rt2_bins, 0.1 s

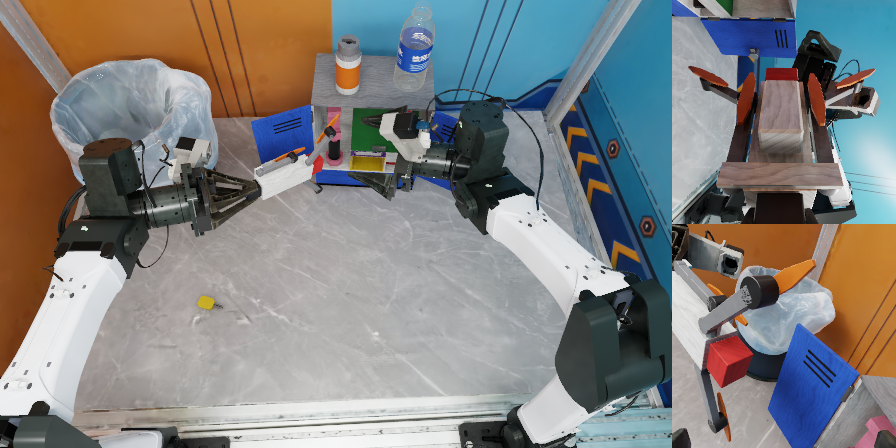R 434 -47 300, 32 94 -10, 92 -28 26, 91. L 353 131 310, 26 -95 -17, 5 -17 98, 22. Camera 2 18 860, 47 -3 -88, -5 -100 0

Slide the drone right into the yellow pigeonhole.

0 129 128 128 126 113 129 0 128 128 128 128 128 128 255
